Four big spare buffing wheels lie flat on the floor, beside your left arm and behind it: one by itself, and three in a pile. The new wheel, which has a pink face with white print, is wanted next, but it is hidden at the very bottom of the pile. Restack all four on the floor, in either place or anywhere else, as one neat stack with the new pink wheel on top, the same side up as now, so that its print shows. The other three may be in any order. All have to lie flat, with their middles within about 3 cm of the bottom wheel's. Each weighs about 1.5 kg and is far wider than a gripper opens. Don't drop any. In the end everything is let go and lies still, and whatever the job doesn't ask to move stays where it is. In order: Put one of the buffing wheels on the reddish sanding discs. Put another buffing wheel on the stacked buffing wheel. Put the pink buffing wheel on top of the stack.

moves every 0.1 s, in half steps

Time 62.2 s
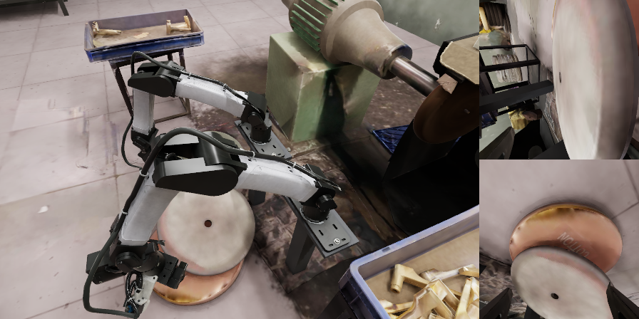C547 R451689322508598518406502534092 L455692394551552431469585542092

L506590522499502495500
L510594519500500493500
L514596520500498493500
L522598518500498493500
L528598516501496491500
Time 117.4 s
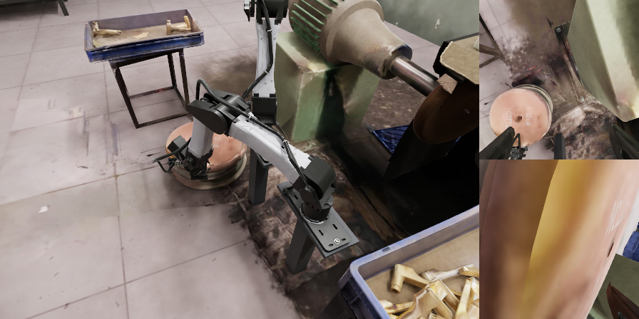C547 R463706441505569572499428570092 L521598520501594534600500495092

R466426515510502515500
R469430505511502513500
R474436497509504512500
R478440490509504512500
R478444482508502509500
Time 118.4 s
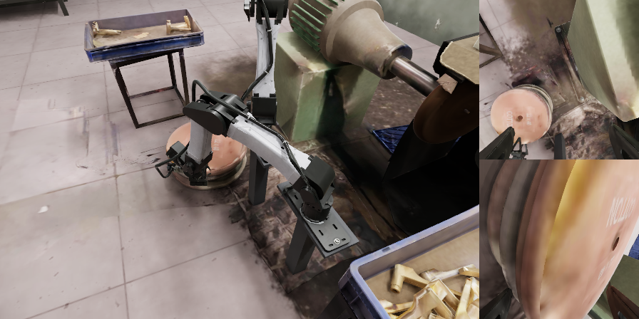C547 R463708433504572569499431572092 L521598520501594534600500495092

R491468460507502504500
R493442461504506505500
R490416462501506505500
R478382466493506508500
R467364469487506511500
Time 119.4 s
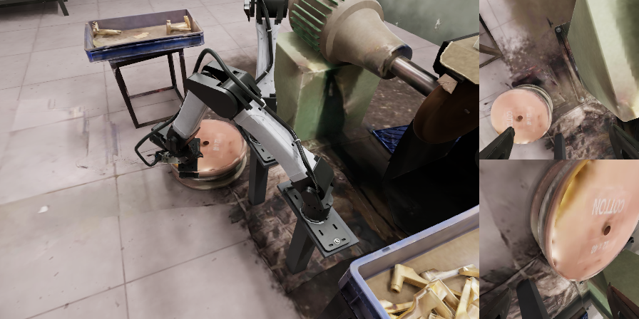C547 R460685419507586551499449586092 L521598520501594534600500495092

R488472500502504508500
R489470503504504509500
R490470506505504507500
R493470505505502507500
R493468505506502506500
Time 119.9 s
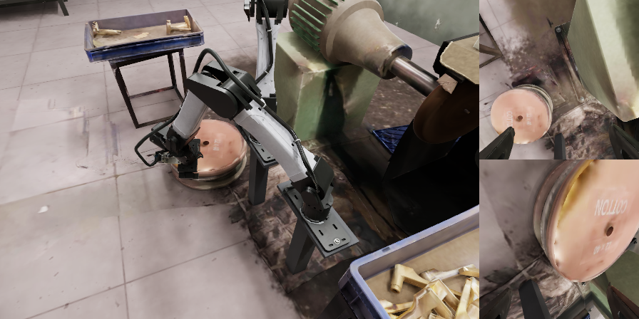C547 R459685418506587550500450587092 L521598520501594534600500495092

R493470505504502505500
R493470505506502506500
R493468505506502506500
R493468505506502506500
R493468505506502506500
R493468505506502506500
R493468505506502506500
R493468505506502506500
R494470506504504505500
R500478504
R504492500
R505500499
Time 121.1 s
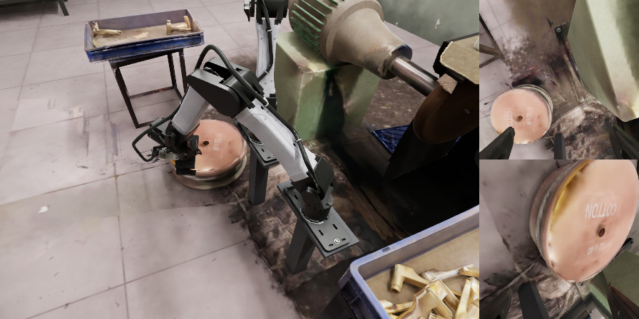C547 R458681419503586551503449586092 L521598520501594534600500495092

R507500500
R507500500
R507500500
R507500500
R507500500
R505500499
R505500499
R504500500
R504500500
R504500500
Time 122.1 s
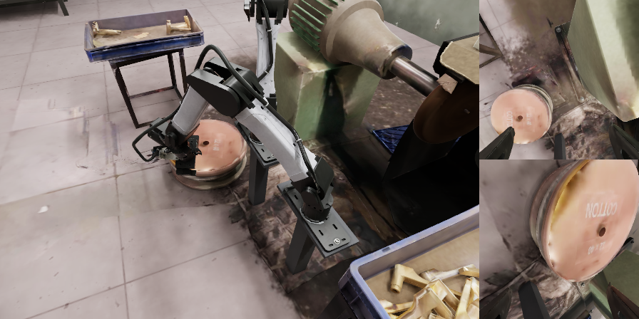C547 R458681419503586551503449586092 L521598520501594534600500495092

R506500501
R506500501
R506500501
R505500499
R505500499
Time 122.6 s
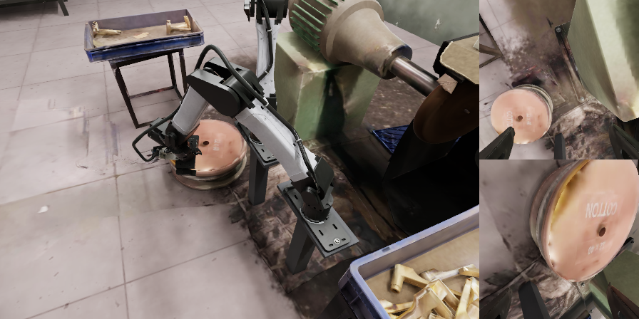C547 R458681419503586551503449586092 L521598520501594534600500495092

done
